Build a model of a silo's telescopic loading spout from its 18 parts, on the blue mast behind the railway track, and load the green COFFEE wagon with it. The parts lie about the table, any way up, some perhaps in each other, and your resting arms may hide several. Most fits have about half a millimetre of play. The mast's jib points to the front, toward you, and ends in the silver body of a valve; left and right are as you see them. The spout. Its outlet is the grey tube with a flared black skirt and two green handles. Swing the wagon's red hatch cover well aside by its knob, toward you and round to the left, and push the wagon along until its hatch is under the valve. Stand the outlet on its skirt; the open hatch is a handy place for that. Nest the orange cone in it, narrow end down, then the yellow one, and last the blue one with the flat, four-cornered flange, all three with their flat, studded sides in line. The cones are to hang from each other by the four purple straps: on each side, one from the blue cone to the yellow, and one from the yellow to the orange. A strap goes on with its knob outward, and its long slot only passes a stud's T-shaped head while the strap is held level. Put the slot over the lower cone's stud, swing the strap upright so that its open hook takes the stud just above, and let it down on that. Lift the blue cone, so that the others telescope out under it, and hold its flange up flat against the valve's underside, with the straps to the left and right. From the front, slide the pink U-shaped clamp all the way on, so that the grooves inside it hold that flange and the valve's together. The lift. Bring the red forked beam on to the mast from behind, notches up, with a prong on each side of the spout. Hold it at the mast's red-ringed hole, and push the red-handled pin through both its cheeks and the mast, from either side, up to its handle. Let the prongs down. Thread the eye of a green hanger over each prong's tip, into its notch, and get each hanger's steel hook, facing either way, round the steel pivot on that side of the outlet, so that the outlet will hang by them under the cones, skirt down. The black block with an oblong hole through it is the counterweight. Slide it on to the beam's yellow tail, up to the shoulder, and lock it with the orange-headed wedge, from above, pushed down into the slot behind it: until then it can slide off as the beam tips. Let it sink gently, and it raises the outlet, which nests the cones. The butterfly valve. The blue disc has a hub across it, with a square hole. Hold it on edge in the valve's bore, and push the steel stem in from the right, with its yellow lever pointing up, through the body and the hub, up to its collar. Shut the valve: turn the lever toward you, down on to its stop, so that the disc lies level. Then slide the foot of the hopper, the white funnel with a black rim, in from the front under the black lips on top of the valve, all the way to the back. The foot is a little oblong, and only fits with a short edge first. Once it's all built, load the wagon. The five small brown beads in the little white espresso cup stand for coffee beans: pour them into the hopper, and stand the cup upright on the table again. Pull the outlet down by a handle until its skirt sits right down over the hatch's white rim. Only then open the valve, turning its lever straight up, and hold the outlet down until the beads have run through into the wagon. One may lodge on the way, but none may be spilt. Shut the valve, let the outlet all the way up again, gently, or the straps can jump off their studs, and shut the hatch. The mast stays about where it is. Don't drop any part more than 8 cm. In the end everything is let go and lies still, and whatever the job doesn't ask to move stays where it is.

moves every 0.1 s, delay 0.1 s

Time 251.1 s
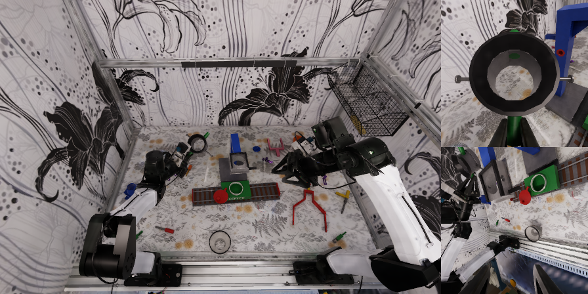C551 R542636338433572518569569480047 L468669388556526579575525438014

R476483490486498514500 L524477468518514500490
R476483489484497513495 L524475466519514500490
R475482488483497514495 L524474466520514500490
R476482489485497512500 L522477467518513500490
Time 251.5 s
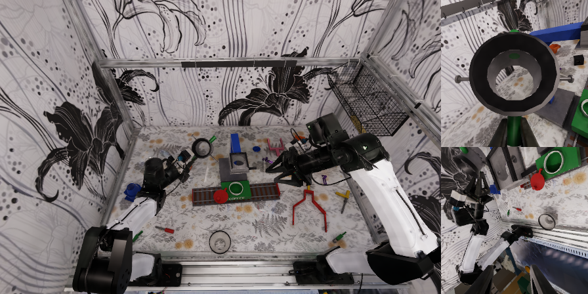C551 R535632336425566508561573470040 L474663379565515575567536435014

R476483487483497512500 L523476464519513500490
R475481487483496512500 L523476463520512500490
R477481488484496512500 L522480464518511500490
R475482488483496511500 L522479462519511499490
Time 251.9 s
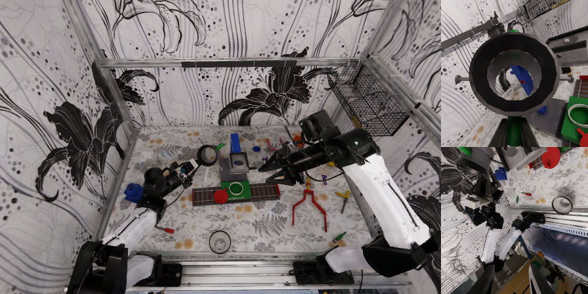C551 R529628333419558497554574460039 L481658369573503568559547434014

R473483486482495511500 L521479462519511498490
R473484486483495511500 L520481463518510498490
R481487490488496508500 L519480461518510497490
R489490494493498506500 L518479460518510496490
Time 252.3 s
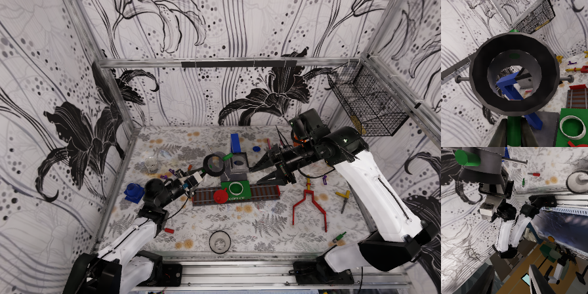C551 R522625330414550486550571450039 L487653358580492559552558437014

R494494497496499503500 L516481461517509496490
R495496497497498502500 L511486472512506497490
R496498497498498502500 L507488477510504496490
R496498497498498502500 L505491481508503496490
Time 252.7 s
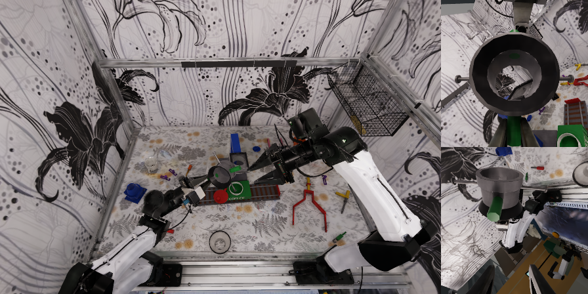C551 R521623330413547484548570448039 L492647347585482549548566442014

R497498498 L505494481507503496490
R498499498 L504494484506502496490
L503494487505501496490
L502494490504500497490
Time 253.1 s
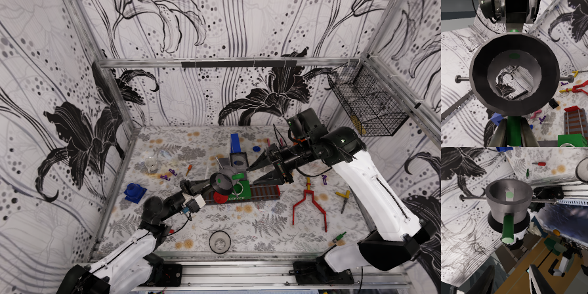C551 R520623329413545482547571447039 L495645341587476543546569444014

L501495491503500497490
L501497492503500497490
L501499492502500497490
L501500493
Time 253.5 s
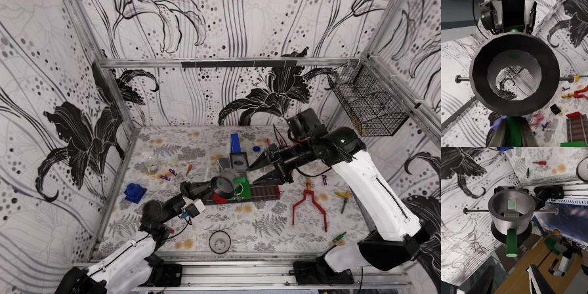C551 R520622329413545482547571447039 L495643338588472540546570446014

L500500496
hold
L499503502
L499504502
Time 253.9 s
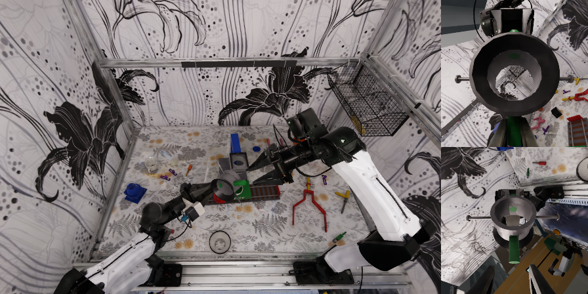C551 R520622329413545482547571447039 L496642336588471538547571447014

L499504502
L500504501
L500502501
hold
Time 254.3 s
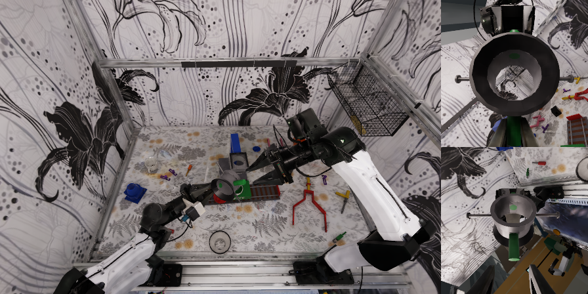C551 R520623329413545482547571447039 L496643336587471540548570447014

hold
hold
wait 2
R494503499
R489506498
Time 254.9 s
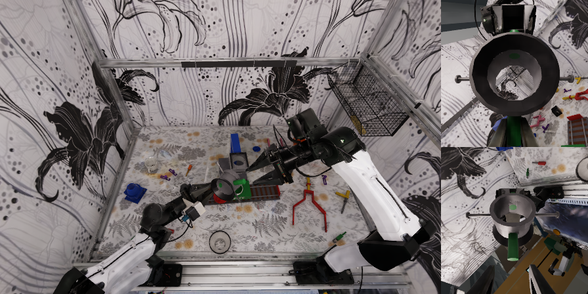C551 R519623329413545482547570447039 L496643337587471540548570447014

R488506498500500501500
R490503499
R492499500503501502500
R493497499504501502500
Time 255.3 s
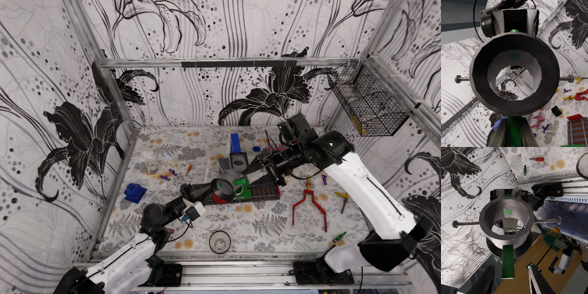C551 R515627328413545478549568446039 L496643337587471540548570447014

R497495499504501502500
R497496499504502501500
R497496498504502501500
R497496497504502501500
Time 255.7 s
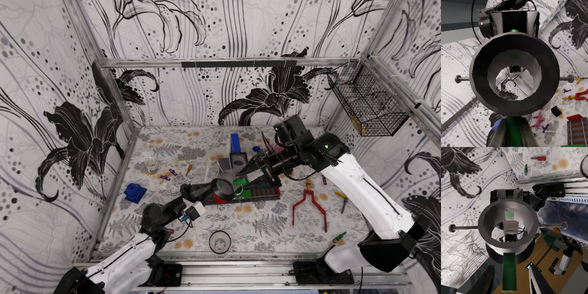C551 R513628328413545478549569446039 L496643337587471540548570447014

R498496498503502501500
R499495500503502501500
R501494500503502501500
R502494500503502501500
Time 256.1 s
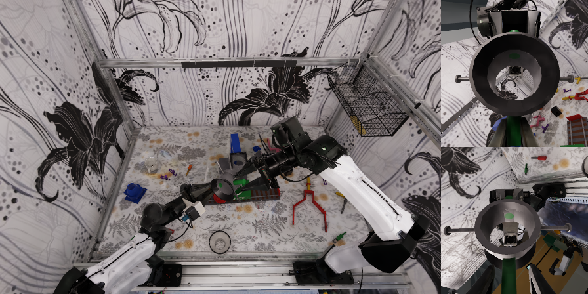C551 R511628327413545478549569446039 L496643337587471540548570447014

R502495499503502501500
R502495499503502501500
R503494499503502501500
R503493499503501501500
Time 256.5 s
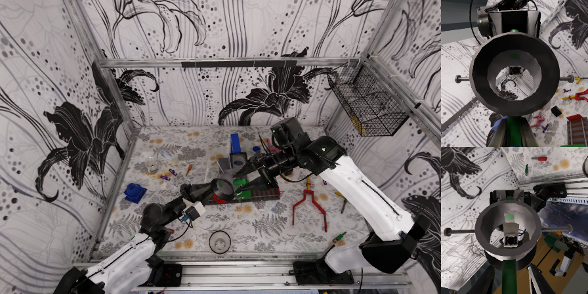C551 R511629327413545479548569446039 L496643337587471540548570447014

R502495499
R501498501
hold
hold
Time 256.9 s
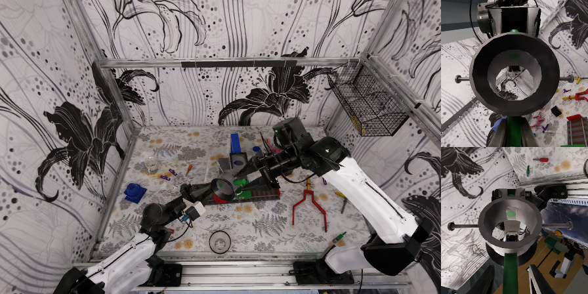C551 R512628327413544480548570447039 L496643337587471540548570447014

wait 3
R500499500501500500473
R500499500501500500473
R500500500500500500485
hold
